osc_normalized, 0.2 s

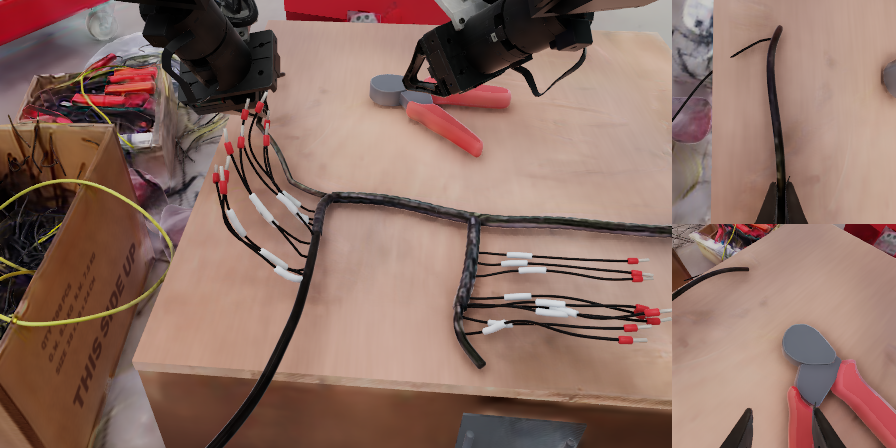R 555 -51 71, 56 51 -65, 68 -74 1, 37. L 537 133 36, 50 -25 -83, -7 -97 25, 4. Camera -38 25 379, 74 3 -67, 4 -100 0

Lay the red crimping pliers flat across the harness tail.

[-0.012, -0.053, -0.028, -0.010, 0.030, -0.040, 0.07, -0.002, -0.021, -0.004, -0.010, 0.006, -0.040, 1.00]
